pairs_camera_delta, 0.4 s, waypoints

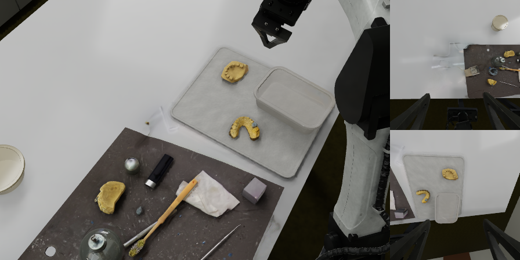R 159 -198 793, -3 36 93, 51 -80 32, 93. L -232 314 350, -41 26 88, 50 -74 45, 94. Camera 776, 0 -53 -85

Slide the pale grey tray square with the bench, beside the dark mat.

R: position x=+2 y=-1 z=-19 rotation rx=+1.7 ry=-1.2 rz=+0.5 grip=+1 | L: position x=+0 y=+0 z=+0
